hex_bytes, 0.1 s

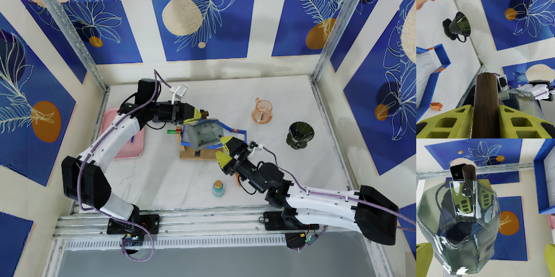R 8 679 374, -71 -14 69, -18 98 1, 93. L -68 637 476, 96 27 0, 26 -91 -34, 19. Camera 935, -4 86 52, 100 5 0

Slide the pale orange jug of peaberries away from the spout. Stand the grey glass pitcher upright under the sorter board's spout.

7FF80583D8008008000007FB8047FD800800800EDB
